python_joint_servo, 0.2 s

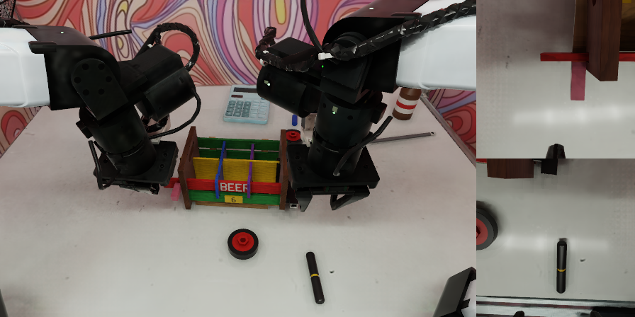R joints 49 77 67 -76 3 47, 159 -139 143, 8 1 -100, 3 -100 -1, 40. L joints -49 82 66 -62 -11 -40, 209 113 125, 26 -2 -97, -12 -99 -1, 0. Camera -127 -34 495, 74 2 -68, 0 -100 -3
right.servo_j([0.849, 1.345, 1.171, -1.327, 0.053, 0.816])
right.gripper.move(0.040)
left.servo_j([-0.855, 1.439, 1.149, -1.086, -0.193, -0.705])
left.gripper.move(0.000)

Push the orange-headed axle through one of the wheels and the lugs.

right.servo_j([0.859, 1.341, 1.116, -1.334, 0.006, 0.837])
